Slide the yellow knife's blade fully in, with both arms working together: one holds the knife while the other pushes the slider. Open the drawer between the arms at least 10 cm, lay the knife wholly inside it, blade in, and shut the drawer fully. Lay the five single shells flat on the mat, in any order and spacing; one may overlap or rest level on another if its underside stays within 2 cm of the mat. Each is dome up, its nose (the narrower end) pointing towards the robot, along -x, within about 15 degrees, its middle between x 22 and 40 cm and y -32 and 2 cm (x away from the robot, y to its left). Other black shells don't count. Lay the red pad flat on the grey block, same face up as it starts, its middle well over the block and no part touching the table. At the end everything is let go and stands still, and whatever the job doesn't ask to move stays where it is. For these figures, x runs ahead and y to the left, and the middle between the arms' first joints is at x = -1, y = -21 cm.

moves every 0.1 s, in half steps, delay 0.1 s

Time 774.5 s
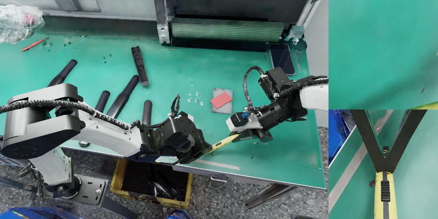C559 R533662318427566480473499596014 L519669314575564517562423515000

R553588509501508477490 L536488513506500484500
R550588509503506473490 L536490513506500484500
R549582507502506472490 L536486513506498484500
R548582505502504472490 L537486511504500485500
R545576505504504470490 L535484512504500485500
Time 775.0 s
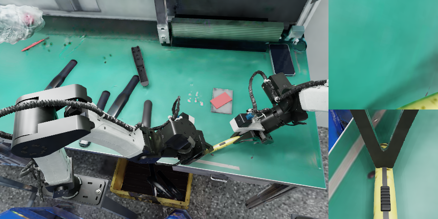C559 R535667319424562480475501597014 L520671315576563517561422514000

R544570503504504470490 L534484510505500487500
R541566503504504470490 L531482510504500488500
R541564503504502470490 L531482510504500488500
R541564503504502470490 L530482508504498488500
R541564503504502470490 L530482508504498488500
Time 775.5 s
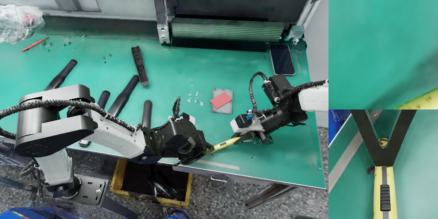C559 R535668319424562480475501597014 L520671315577562517560421514000

R541564503504502470490 L529482509504498488500
R541564503504502470490 L530482511504498488500
R541564503504504470490 L530482511504498488500
R541564503504504470490 L529482509502498489500
R541564503504504470490 L529482509503498490500
R541564503504502470490 L527482510503498490500
R541564503504502470490 L527482510503498490500
R500500500500500500490 L500500500500500500500
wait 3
R504506502502500496509 L500488507501498494509
R505510504503500493500 L499476513503498490500
R509518506503502490500 L501478512503498490500
R517528507504504485500 L505478511503500490500
R524540510502504479500 L510478510503500490500
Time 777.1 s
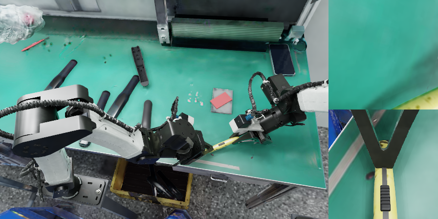C559 R534667319423561480474499597015 L519671315577561517560421514000

R527548508501506474500 L510480510503500490500
R527556508502506472500 L510480510503498490500
R529562506502506469500 L510480510503498490500
R530566504502506469500 L510480510503498493500
R531568502501504467500 L510480510503498493500
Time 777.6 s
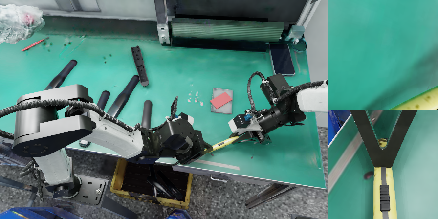C559 R534668319424562481475499597015 L519671315577561517560421514000

R530566501501504470500 L511480509501498492500
R532562500501504470500 L513476508503500490500
R533560498499506471500 L513476508503500490500
R533558498499506471500 L513476508503500490500
R533558498499506471500 L514476510503498490500
